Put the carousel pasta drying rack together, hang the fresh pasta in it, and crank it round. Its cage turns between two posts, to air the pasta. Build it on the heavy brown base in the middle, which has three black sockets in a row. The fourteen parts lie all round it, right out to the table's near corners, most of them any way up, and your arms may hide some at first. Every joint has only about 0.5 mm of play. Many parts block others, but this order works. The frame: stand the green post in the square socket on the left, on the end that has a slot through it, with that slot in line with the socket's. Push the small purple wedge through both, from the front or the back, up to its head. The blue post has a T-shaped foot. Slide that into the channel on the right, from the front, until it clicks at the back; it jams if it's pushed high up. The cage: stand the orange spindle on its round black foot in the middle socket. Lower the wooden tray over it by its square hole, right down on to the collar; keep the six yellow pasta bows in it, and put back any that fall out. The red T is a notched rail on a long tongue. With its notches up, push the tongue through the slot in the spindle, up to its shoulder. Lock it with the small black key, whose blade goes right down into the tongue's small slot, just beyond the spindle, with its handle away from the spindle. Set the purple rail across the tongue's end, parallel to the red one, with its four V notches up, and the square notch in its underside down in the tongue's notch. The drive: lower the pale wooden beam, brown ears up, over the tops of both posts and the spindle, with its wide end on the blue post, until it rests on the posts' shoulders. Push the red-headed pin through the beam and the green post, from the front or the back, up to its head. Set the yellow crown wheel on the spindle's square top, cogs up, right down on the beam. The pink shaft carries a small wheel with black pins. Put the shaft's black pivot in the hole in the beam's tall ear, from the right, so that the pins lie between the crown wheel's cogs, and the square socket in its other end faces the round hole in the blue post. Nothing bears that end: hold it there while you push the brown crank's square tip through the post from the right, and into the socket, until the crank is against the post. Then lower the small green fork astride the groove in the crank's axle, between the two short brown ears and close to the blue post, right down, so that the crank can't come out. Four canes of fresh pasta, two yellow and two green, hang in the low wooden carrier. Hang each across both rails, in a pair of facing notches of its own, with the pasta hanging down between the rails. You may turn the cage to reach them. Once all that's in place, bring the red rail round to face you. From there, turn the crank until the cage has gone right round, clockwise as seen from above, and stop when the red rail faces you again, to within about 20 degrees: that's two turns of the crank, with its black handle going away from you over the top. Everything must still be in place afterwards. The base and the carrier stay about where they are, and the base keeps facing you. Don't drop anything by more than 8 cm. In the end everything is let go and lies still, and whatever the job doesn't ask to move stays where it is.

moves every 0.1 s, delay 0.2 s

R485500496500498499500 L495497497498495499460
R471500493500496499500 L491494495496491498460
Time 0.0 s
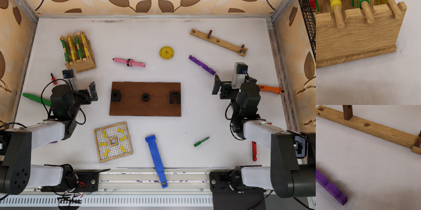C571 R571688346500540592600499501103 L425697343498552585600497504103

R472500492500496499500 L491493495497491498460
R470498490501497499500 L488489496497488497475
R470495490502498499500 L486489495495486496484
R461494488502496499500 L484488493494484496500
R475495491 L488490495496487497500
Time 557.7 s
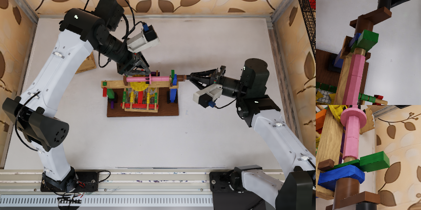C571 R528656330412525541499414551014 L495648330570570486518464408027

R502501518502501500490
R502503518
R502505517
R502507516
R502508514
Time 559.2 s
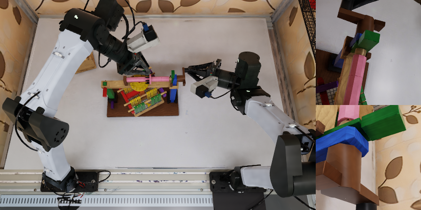C571 R528664339412524542499413549014 L495648330570570486518464408027

R501510499
R501508499
R502507500
R502506501
R501505501
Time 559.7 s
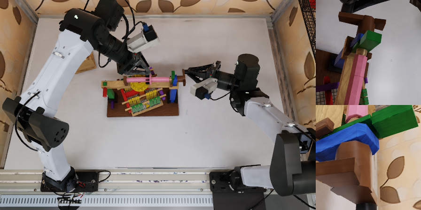C571 R528666339412524541499413550014 L495648330570570486518464408027

R501505501
R501505500
R501505500
R501503500
R501502501
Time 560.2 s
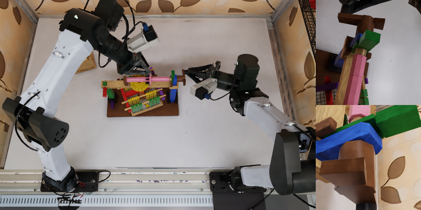C571 R528667339412524541499413550014 L495648330570570486518464408027

hold
hold
hold
hold
hold
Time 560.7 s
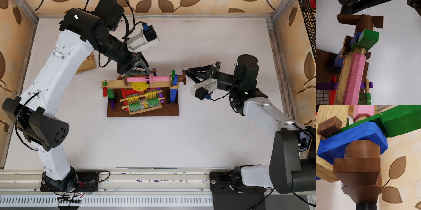C571 R528667339412524541499413550014 L495648330570570486518464408027

R501501500
R501503499
R500505497
R499506495501500500490
R499507493
R499507491
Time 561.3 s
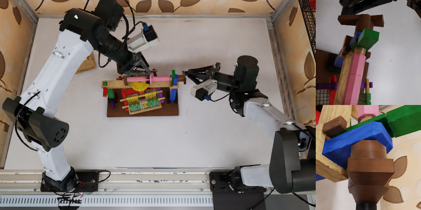C571 R528668338412525541499414550014 L495648330570570486518464408027

R499506489
R500505487
R501504486499502499490
R501503484498502499490
R501501484497502499490
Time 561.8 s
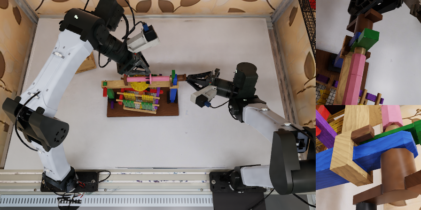C571 R528671333411523540499413549014 L495648330570570486518464408027

R501500484497502499490
R500497484496502499490
R500496484496502499490
R499493484496501499490
R498491485496501499490
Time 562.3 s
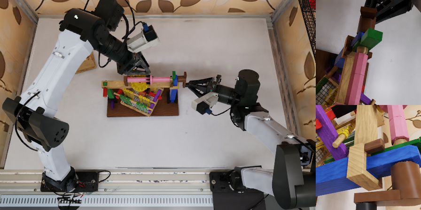C571 R529671328412524541499413549014 L495648330570570486518464408027

R498488488496500500490
R498487489497500500490
R498485492497500500490
R498482495
R498479498
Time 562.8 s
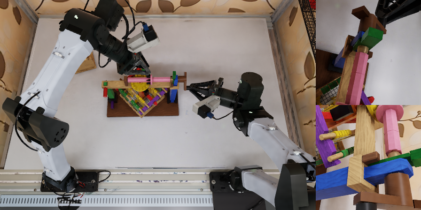C571 R529667324413525542499413550014 L495648330570570486518464408027

R498477501
R498476505500500500490
R499475508
R499475511503501500490
R500476515504501500490
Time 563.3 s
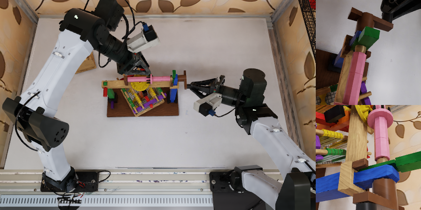C571 R529662324412526540499415553014 L495648330570570486518464408027

R500480517504502500490
R500485519
R500490519
R500493520
R501497520
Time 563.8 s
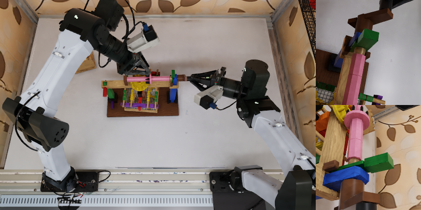C571 R528656329412524540499413550014 L495648330570570486518464408027

R501500518500502499490
R501500513
R501501510
R501501509
R501501510
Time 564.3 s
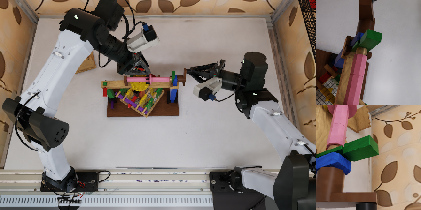C571 R528657335412524541499413549014 L495648330570570486518464408027

R500502509
R500502509
R500500507
R500500505
R500499504
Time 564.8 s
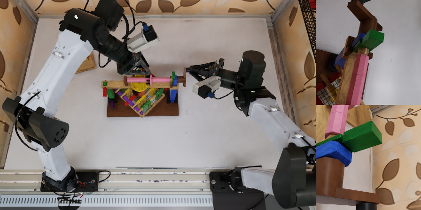C571 R528659337412525541499414550014 L495648330570570486518464408027

R500498503
R500498503
R500497503
R500497502
R500496502
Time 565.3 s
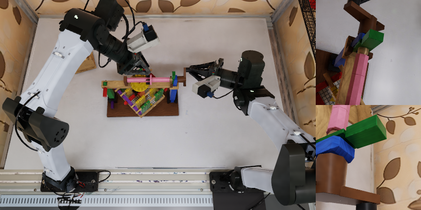C571 R528660338412525541499414550014 L495648330570570486518464408027

R500496502
R500496502
R500496502
R500496502
R500497502
R500498501
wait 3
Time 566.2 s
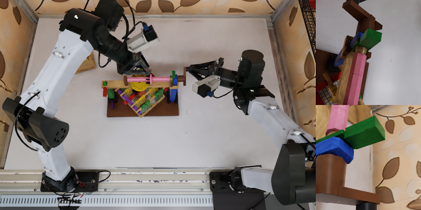C571 R528660338412525542499413550014 L495648330570570486518464408027

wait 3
R499501501
R498502502
R498504503
R498506505
R499509505501500500490
R499511504
R499513502
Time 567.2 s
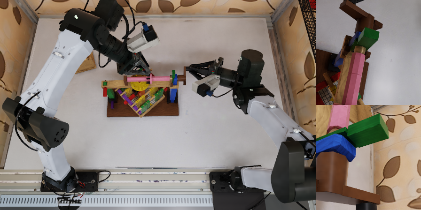C571 R528661339413525542499414550014 L495648330570570486518464408027

R499515500
R500517497
R500519495
R500519491
R499520488
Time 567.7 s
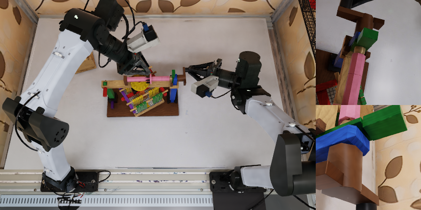C571 R528665339412524542499413549014 L495648330570570486518464408027

R499519485
R499516484
R499512482498499500490
R498509480
R499506479
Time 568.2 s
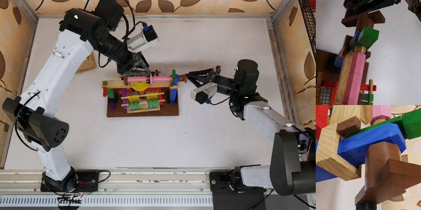C571 R528670336413525542499413549014 L495648330570570486518464408027

R499505477498500500490
R498501478
R498499477498499501490
R497496478497499501490
R497494479497498501490
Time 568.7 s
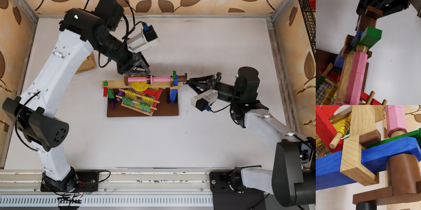C571 R529671330413526543499413550014 L495648330570570486518464408027

R497491481497498501490
R498490483
R498488486
R498487488
R498485492
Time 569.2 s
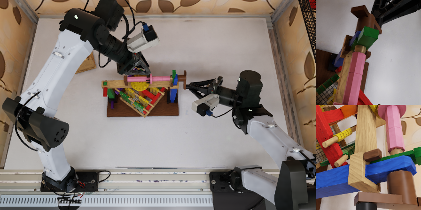C571 R529667325413527542499414551014 L495648330570570486518464408027

R498483495
R498482498499499501490
R500482501
R500484503501501501490
R501486505
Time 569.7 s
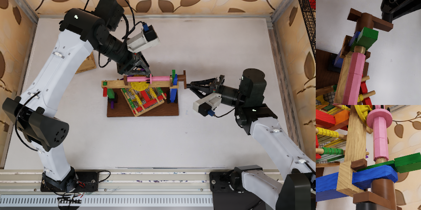C571 R528662324412526541498414552014 L495648330570570486518464408027

R501489505
R501491506
R500495504
R500498503
hold
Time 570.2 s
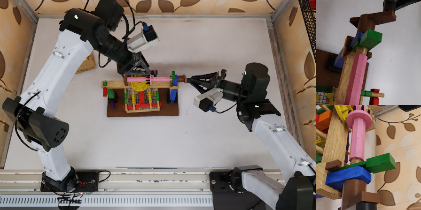C571 R528657327413525542499413549014 L495648330570570486518464408027

hold
hold
R500501499
R500501499
R500501499
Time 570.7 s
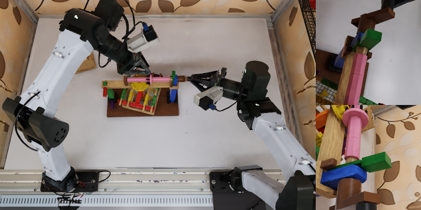C571 R528657328413525542499413550014 L495648330570570486518464408027

hold
hold
hold
hold
hold
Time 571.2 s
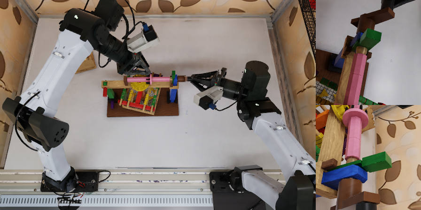C571 R528657328413525542499414551014 L495648330570570486518464408027

R499501499501499500524 L486502500499496499500
R499501499501499500524 L472503500498492497500
R499501499501499500520 L459502499498489496500
L455491501501487493500
L461485500503489491500
R505499498 L464487499503489491500
R510497497501501500500 L464492499502490491500
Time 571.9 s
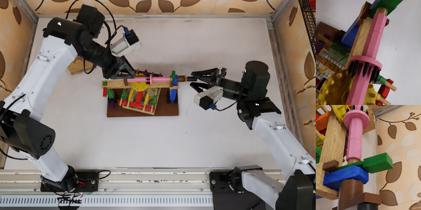C571 R528657327412525541499414551037 L479652329571570492531459414027

R514497495 L464495499501490492500
R516495491 L462494499502490492500
R517492486 L462493498502490492500
R518492484 L463493496502491492500
R517492483 L462493496502491493500
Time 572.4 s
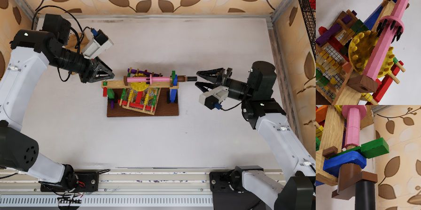C571 R534656327414525544501414551037 L462653330576565504543454422027

R517491483500497499500 L462494495501491493500
R515490484501497499500 L465495493500491493500
R513491485501497499500 L466495491500492493500
R509494485500497500500 L470494490500493493500
R506495486500497500500 L474494491500494494500
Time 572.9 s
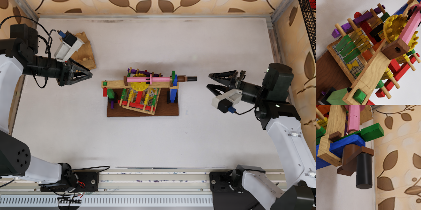C571 R543654324414525544501414551037 L445654331578560516552451430027

R503495489500497500500 L485493491500496495500
R500494491 L489494491500497495500
R498494493 L491494492500498495500
R498495494 L490494492500497495500
R498495495 L491494493500498495500
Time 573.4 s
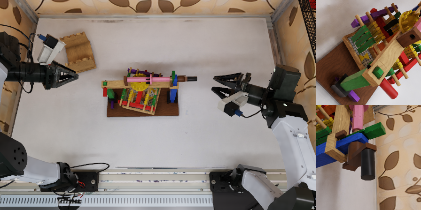C571 R545653321413526543500414552037 L436654330578558523556449435027

R499495496 L494495493499498495500
R499495496 L497495494499499496500
R499496498 L497496494499499496500
R500498499 L497496495499499496500
L494497495499498496500
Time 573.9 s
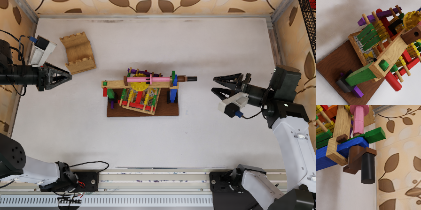C571 R544652320413525542499414551037 L432654329578557525558449436027

L496497496498498496500
L499497496498499496500
L502497496498500496500
L503497496499500496500
L503497497499500496500
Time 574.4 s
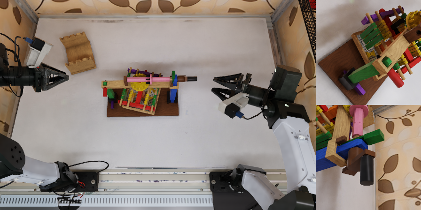C571 R544652320413525542499414551037 L430654329578557527559449438027

L502497497499500496500
L502498497499500497500
L501499498
hold
hold
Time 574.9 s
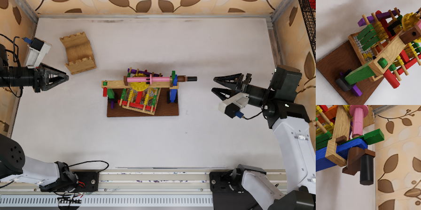C571 R544652320413525542499414551037 L430653328580554527557447438027

hold
hold
hold
hold
hold
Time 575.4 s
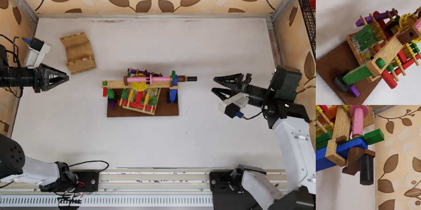C571 R544652320413525542499414551037 L430653328580554527557446438027

hold
hold
hold
hold
hold
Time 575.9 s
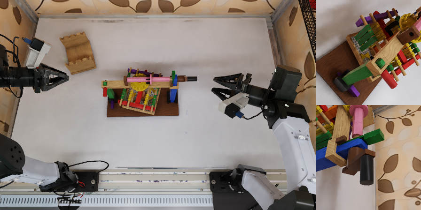C571 R544652320413525542499414551037 L430653328580554526557446438027

hold
hold
hold
hold
hold
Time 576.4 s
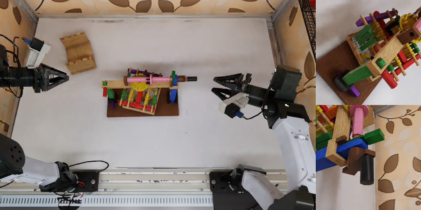C571 R544652320413525542499414551037 L430653328580554526557446438027

done
